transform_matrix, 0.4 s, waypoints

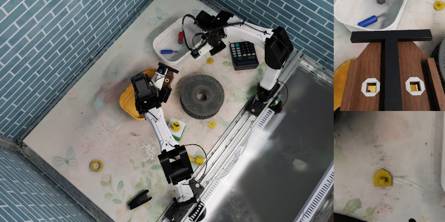R 320 -297 109, 3 3 -100, 96 -29 2, 36. L 387 -11 163, 18 -70 -69, -98 -21 -4, 84. Camera 72 344 1417, 17 -21 -96, -79 -62 0
right matrix: 0.288 0.957 0.027 0.320 0.957 -0.289 0.027 -0.297 0.033 0.018 -0.999 0.109; gripper: 0.036
left matrix: 0.120 -0.976 0.181 0.387 -0.682 -0.214 -0.699 -0.011 0.721 -0.040 -0.691 0.163; gripper: 0.084

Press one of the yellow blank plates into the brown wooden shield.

right matrix: 0.266 0.964 0.005 0.311 0.964 -0.266 -0.001 -0.304 0.000 0.005 -1.000 0.094
left matrix: 0.119 -0.976 0.181 0.388 -0.682 -0.213 -0.700 -0.011 0.722 -0.039 -0.691 0.163; gripper: 0.043
